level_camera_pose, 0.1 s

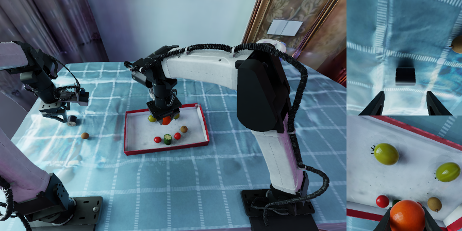R -23 482 347, 2 100 -2, 89 -1 46, 38. L -406 488 377, 0 100 -2, 21 -2 -98, 59. Camera 551, 1 80 61, 100 -1 0
R494621337502600498589499546038 L399622344500600498521498402059

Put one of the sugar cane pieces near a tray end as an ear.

R494626337501600499589500546035 L398626345500600500521500402059
